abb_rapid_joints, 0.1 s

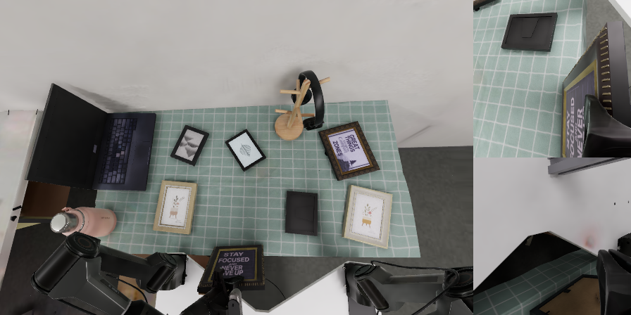R joints 125 70 -31 -46 22 -19, -117 -19 183, -13 61 -78, 3 79 62, 0. L joints -128 64 -33 46 57 -59, -10 59 203, 32 -56 -77, -94 -8 -33, 15. Camera 153 8 893, 27 10 -96, 4 -100 -9
T_ROB_R: MoveAbsJ [124.9,70.2,-31.0,-46.2,22.4,-19.4], vmax, fine, tool0;
T_ROB_R: g_MoveTo 0.0;
T_ROB_L: MoveAbsJ [-128.2,63.7,-33.0,45.6,57.1,-58.9], vmax, fine, tool0;
T_ROB_L: g_MoveTo 14.9;

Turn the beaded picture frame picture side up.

T_ROB_R: MoveAbsJ [126.2,69.0,-30.4,-47.7,22.3,-17.4], vmax, fine, tool0;
T_ROB_L: MoveAbsJ [-124.1,64.3,-32.0,50.8,62.5,-56.7], vmax, fine, tool0;
T_ROB_L: g_MoveTo 0.0;
